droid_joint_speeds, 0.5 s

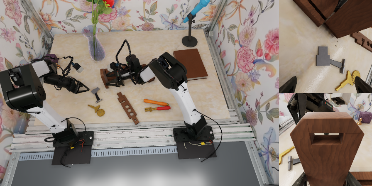R joints 39 134 71 43 -56 -16, 319 140 62, -12 97 -20, 99 12 -1, 56. L joints 17 100 57 -57 43 57, 272 270 66, 10 -70 -71, -61 -61 51, 93. Camera -191 -34 829, 47 -1 -88, -4 -100 -1

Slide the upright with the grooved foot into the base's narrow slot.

[-0.03, 0.05, 0.10, -0.07, -0.02, -0.02, 0.84, 0.00, 0.00, 0.00, 0.00, 0.00, 0.00, 0.00]
